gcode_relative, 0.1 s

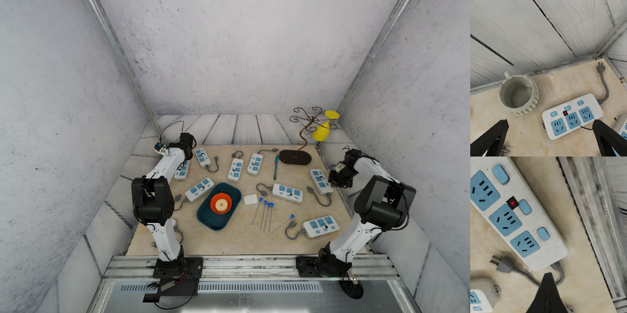R 356 -478 81, 10 -3 -99, -47 -88 -2, 0. L 449 415 181, 29 71 -65, 94 -32 7, 95. Camera -55 60 801, 66 0 -75, -1 -100 0

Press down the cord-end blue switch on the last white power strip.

T1 G91 G1 X4.4 Y-1.6 Z-0.9 A-0.2 B0.2 C0.2 S0.0
T2 G91 G1 X0.0 Y0.0 Z0.0 A0.0 B0.0 C0.0 S95.2
